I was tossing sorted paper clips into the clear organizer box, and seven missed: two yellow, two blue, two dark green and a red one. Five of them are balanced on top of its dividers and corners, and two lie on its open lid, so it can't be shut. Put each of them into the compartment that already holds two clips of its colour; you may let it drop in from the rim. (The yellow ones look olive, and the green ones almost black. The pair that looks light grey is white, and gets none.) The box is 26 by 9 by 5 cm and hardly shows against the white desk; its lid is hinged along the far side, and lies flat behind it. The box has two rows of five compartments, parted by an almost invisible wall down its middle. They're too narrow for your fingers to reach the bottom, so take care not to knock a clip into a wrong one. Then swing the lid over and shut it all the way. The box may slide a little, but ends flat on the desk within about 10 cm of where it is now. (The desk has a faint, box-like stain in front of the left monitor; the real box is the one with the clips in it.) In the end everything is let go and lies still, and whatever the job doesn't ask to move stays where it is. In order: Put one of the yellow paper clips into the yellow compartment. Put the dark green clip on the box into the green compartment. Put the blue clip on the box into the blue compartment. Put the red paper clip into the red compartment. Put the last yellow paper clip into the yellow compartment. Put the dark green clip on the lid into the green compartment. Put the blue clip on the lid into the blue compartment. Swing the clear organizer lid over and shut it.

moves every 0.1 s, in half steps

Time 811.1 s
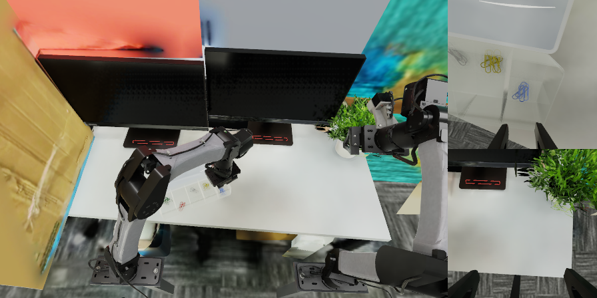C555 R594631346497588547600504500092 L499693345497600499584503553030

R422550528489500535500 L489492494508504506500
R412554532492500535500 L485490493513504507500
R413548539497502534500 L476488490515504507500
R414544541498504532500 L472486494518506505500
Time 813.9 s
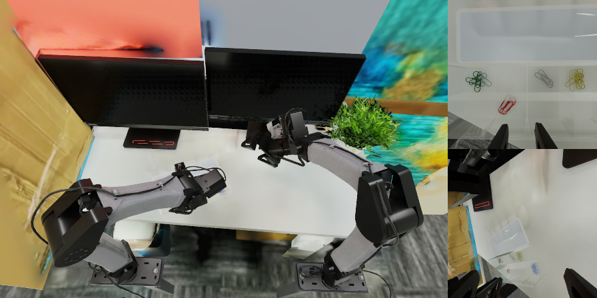C555 R524675370433567532568573490092 L469694332479590538592506538030

R415542524499498534500 L503520517510500496500
R432538516498498527500 L503518514507500496500
R438536513498498527500 L501516516506500497500
R442526512501498527500 L501518516506500497500
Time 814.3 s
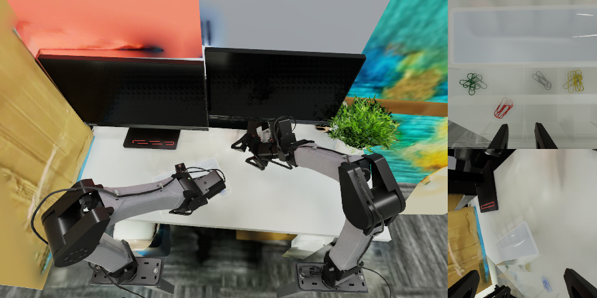C555 R515683372426560531559579487092 L470695333480590540593503538030

R442530512501498527500 L500520511
R446532505498496524500 L497522511
R453526503501498521500 L497520511
R466512502503498517500 L497518511
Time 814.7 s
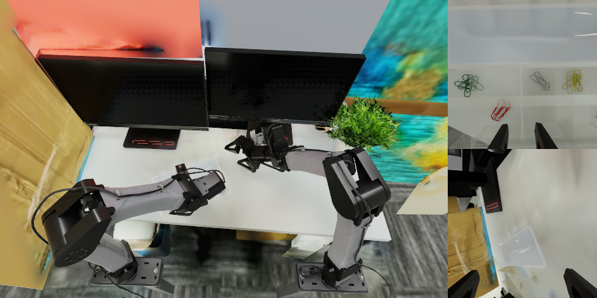C555 R509688373422554531553584486092 L470696333482589541593502537030

R472510499501496518500 L496516510
R475512497501496518500 L494514508
R476520495498496518500 L494514508
R478524491497496517500 L494510508
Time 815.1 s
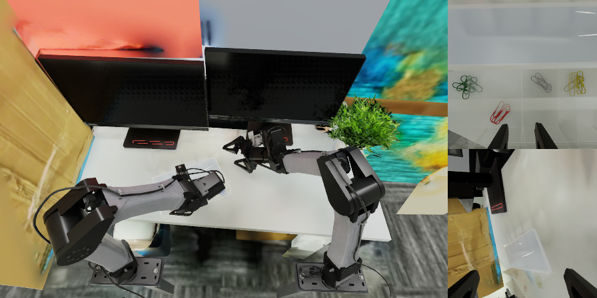C555 R507689374419549532547587486092 L470698334481589541593503537030

R476522492498494518500 L497506506
R475518491500494520500 L499502504
R478514491500494517500
R482508490500494511500
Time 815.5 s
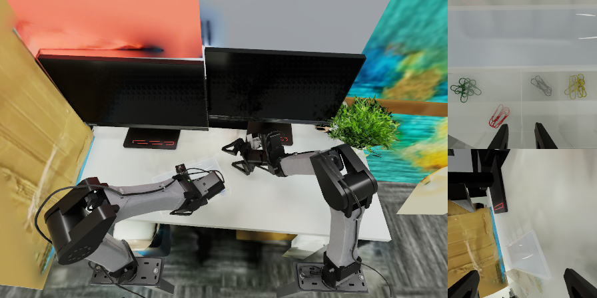C555 R506692374416545531542590484092 L470698334481589542593502538030

R485502490501494510500
R487502490501494507500
R489506488500494506500
R489510488500494503500
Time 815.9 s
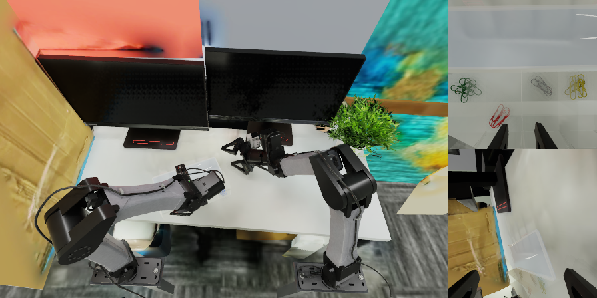C555 R505691374415542531540591485092 L470698334481589542593502538030

R492510489
R495510491
R499504496
hold
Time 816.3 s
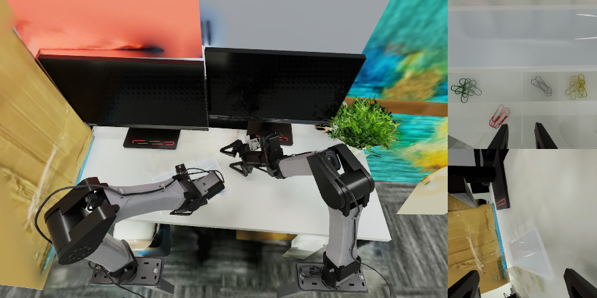C555 R504692373414542529539591486092 L470698334481589542593502538030

hold
hold
hold
L501500499500500500470
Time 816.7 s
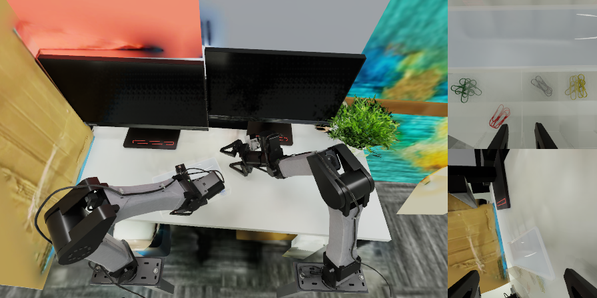C555 R504692373414542529539591486092 L470698334481589542593502538020

L500500500500500500470
L500500500500500500491
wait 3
L500500500500504500498
L500500500500508500498
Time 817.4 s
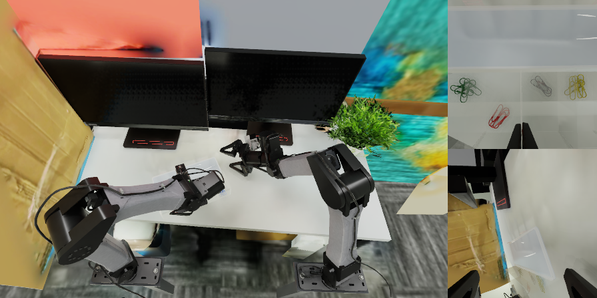C555 R504692373414542529539591486092 L470698335481589542593502538003

L501500499500512500498
L500500497499514501498
L500500497499516501498
L500500497499518501498
